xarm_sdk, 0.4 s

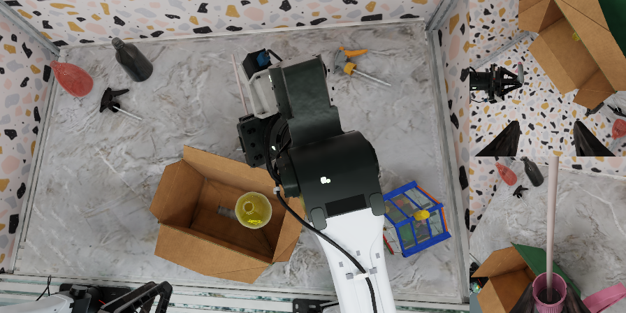R 335 -143 350, 43 53 -73, 46 -83 -33, 30. L 80 -10 358, 74 -44 -50, -10 67 -73, 53. Camera 146 -210 844, 27 18 -95, 4 -98 -17
right.set_servo_cartesian([335.0, -142.6, 350.1, -155.9, -36.6, 14.1])
right.set_gripper_position(278)
left.set_servo_cartesian([80.0, -10.4, 357.8, -124.4, 27.1, -138.0])
left.set_gripper_position(489)

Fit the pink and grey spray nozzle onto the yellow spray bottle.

right.set_servo_cartesian([289.3, -90.0, 361.5, -141.4, -28.2, 3.1])
right.set_gripper_position(0)
left.set_servo_cartesian([72.0, 9.0, 364.2, -122.4, 38.9, -140.4])
left.set_gripper_position(494)
